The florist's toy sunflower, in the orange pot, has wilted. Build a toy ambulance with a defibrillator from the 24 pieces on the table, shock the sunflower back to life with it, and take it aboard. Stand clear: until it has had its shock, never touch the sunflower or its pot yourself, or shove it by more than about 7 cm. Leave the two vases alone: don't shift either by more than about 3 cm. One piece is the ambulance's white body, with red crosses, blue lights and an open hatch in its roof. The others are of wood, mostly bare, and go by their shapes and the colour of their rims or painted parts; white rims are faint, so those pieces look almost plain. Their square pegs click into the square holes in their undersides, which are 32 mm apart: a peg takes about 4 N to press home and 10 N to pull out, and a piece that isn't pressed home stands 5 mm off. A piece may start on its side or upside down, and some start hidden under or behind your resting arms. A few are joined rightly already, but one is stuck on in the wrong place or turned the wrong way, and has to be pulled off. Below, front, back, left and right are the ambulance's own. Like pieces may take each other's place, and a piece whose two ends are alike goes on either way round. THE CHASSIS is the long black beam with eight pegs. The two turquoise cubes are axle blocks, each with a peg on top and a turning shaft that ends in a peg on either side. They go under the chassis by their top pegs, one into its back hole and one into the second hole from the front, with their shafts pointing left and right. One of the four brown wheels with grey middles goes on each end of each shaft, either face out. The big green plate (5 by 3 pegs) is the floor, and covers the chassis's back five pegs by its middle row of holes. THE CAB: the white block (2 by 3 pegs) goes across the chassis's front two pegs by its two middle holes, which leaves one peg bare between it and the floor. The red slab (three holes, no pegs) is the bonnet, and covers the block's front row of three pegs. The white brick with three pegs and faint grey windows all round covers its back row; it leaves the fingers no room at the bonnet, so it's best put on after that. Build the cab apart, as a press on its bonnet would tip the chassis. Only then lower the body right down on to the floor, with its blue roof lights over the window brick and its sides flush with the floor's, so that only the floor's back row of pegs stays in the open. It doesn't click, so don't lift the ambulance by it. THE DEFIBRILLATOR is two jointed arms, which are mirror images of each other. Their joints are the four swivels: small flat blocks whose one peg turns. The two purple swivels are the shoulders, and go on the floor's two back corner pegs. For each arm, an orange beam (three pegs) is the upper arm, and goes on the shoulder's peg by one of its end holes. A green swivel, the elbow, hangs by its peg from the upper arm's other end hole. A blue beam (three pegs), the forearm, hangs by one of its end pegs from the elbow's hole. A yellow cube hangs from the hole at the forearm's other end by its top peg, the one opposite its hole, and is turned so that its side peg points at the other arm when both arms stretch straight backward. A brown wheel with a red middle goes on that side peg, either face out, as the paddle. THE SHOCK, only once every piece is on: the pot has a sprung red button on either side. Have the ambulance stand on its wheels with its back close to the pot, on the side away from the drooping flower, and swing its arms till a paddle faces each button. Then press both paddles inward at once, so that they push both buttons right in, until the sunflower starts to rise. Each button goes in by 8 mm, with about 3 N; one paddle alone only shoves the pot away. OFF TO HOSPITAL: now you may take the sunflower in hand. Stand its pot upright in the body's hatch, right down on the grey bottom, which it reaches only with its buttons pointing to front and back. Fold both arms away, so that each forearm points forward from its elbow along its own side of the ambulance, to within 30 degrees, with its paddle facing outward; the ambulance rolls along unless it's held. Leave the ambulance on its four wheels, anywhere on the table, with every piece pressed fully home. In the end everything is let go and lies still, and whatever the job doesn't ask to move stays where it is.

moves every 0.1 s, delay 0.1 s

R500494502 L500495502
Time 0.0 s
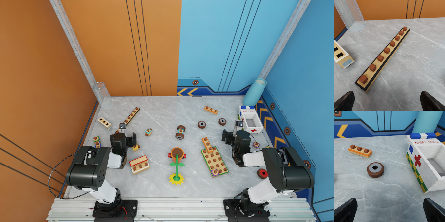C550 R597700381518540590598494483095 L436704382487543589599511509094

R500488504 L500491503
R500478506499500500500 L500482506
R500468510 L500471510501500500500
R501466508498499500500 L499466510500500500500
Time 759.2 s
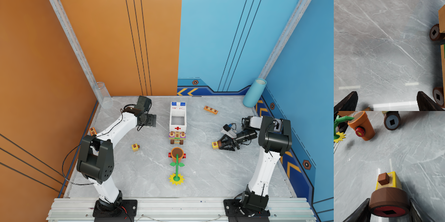C550 R575712363415551490510535593051 L470687389504586550600500492085

R498503499499501502517
R498503499499501502515
R498503499
R498503499
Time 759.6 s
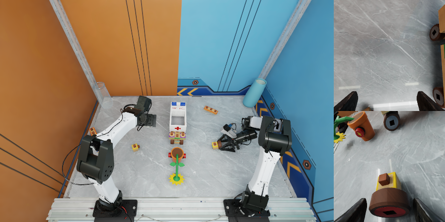C550 R575712364414550490510535593067 L470687389504586550600500492085

R498503499
R503500499
R508497500
R515491500
R522485501
R529482498497501497500
R534481492493502494500
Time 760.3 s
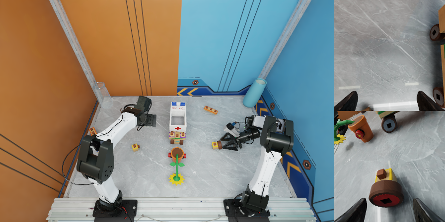C550 R580709366413549494513534593067 L470687389504586550600500492085

R536487483486507486489
R538490477482511480489
R538490474479517475493
R540491475479521472500
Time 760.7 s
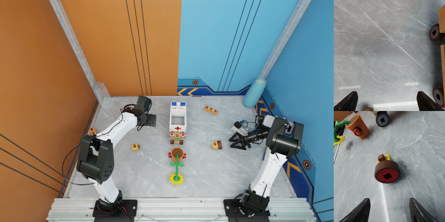C550 R592706362419559496528544585056 L470687389504586550600500492085

R542495477480525470500
R544500479481528470500
R544502481482531471500
R545502483484533471500
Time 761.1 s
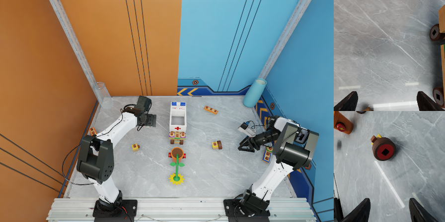C550 R603703354435576503560549564056 L470687389504586550600500492085

R545501485487535472500
R545500485489536472500
R545499487491538473500
R546498488493539473500
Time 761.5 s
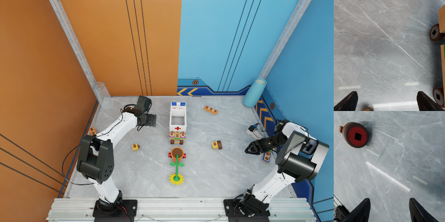C550 R612703349453588509584541536056 L470687389504586550600500492085

R546498489495541474500
R547497489497541475500
R548496490499542475500
R549495491501543476500
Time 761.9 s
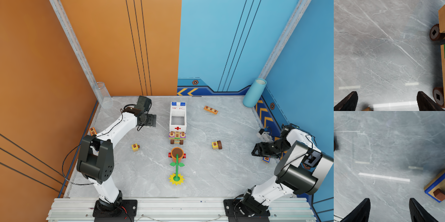C550 R622703343478596516597523493056 L470687389504586550600500492085

R548497493503542476500
R548498495505541477500
R541504501505532480500
R536508506505523483500
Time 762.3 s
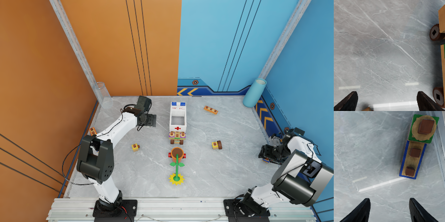C550 R629704338496598518591511461056 L470687389504586550600500492085

R530508510505514486500
R525507511505508488500
R522503511504505490500
R519500509504503491500
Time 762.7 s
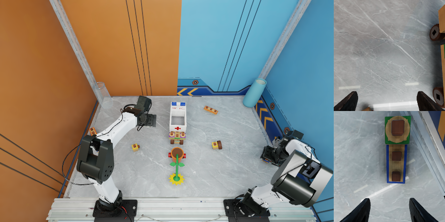C550 R633708338504598519586506449056 L470687389504586550600500492085

R518497508503502491500
R517496507503502491500
R516496506503502492500
R515496506503502492500
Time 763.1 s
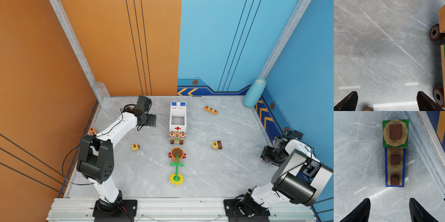C550 R634708339505598520586506449056 L470687389504586550600500492085

R515496506502502492500
R515496506502502492500
R515496506502502492500
R515496505503502492500
R515496506503502492500
R515496506502501492500
R515496506502501492500
R515496506503501492500
R515496506503501492500
R515496506503501492500
R515496506502501492500
R514496506502501492500
R513496505502501493500
R512496505502501494500
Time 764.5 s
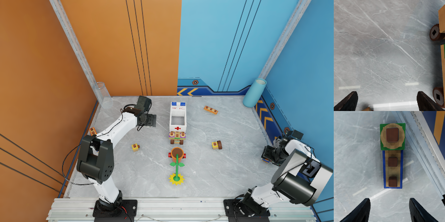C550 R635708339507598520585504448056 L470687389504586550600500492085

R511496505502501494500
R511496505502501494500
R511496505502501494500
R511496505502501494500
R511496505502501494500
R509497504502501495500
R506497503502501497500
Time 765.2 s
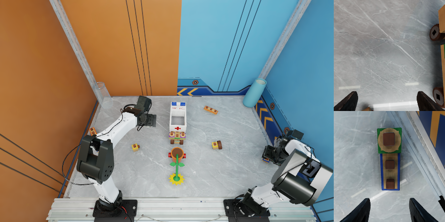C550 R636708340510597520585502448056 L470687389504586550600500492085

R504498502
R502498501
R501498501
R501498500
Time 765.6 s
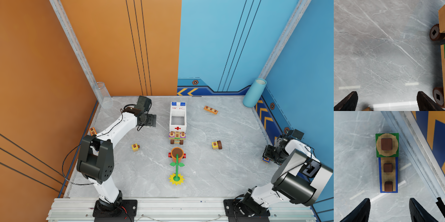C550 R637708340512597521585501448056 L470687389504586550600500492085

R502502502
R502506503
R502512505501501498500
R502516505
R502514504
R503511506
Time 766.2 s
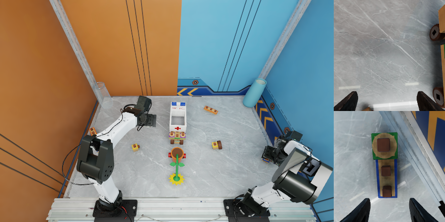C550 R638711340513597521585501447056 L470687389504586550600500492085

R503508506
R502509506
R500509505
R500509504
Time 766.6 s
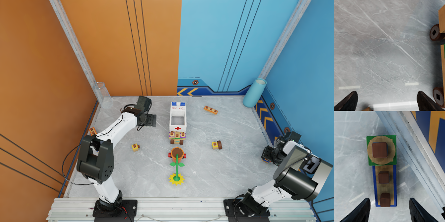C550 R639714341514597521584500446056 L470687389504586550600500492085

R499509504
R499507504
R499504503
R499502502
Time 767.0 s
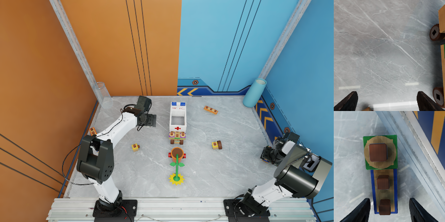C550 R639716342514597522584500446056 L470687389504586550600500492085

R499502502
R498502502
R498502501
R498502501
R498502501
R498502501500499500460
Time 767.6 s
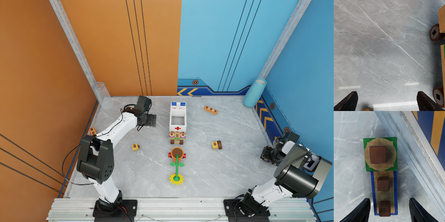C550 R640716342514597522584500446056 L470687389504586550600500492085

R498502501500499500460
R498502501500499500463
R498502501500499500469
R498502501500499500469
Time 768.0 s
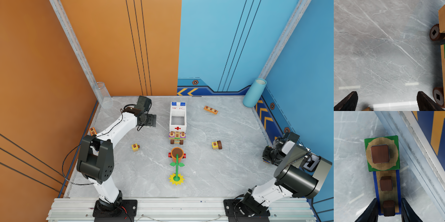C550 R640716342514597522584500446032 L470687389504586550600500492085

R498502501500499500469
R498502501
R498502501
R498502501
R498502501
R498502501
R498502501
R498502501
R498502501
R498496501
R498489501
R489481508501493501490
R480472516501487501490
R466471530501477500490
R457474542502469499490
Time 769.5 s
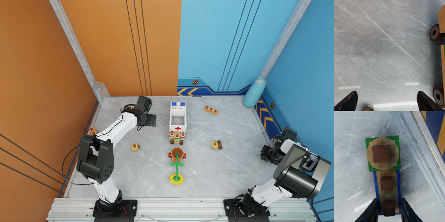C550 R635712346512597522589499455032 L470687389504586550600500492085

R449480545502465500490
R448485544501464501490
R461498533500472502490
R474509524500479502490
